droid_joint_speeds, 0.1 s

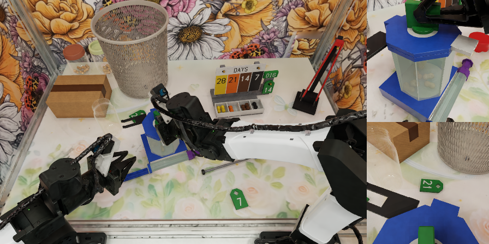R joints 54 94 56 8 10 6, 303 60 174, 66 58 -48, 67 -75 1, 11. L joints -41 20 7 -6 -3 -1, 193 145 144, 75 -58 -32, -62 -79 0, 31. Camera -123 -23 721, 60 3 -80, 0 -100 -3

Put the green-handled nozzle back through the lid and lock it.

[0.30, 0.25, 0.39, -0.49, 0.76, 0.61, 1.00, 0.00, 0.00, 0.00, 0.00, 0.00, 0.00, 0.68]
